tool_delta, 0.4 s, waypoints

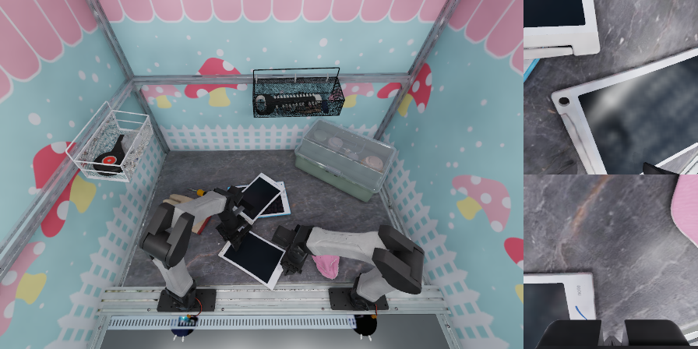R 89 868 206, -7 100 -1, 85 5 -52, 0. L -129 862 317, 24 95 -19, 67 -31 -67, 72. Camera 886, 0 79 62, 100 0 0

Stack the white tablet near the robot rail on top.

R502505511498500500500 L508495508501504500502
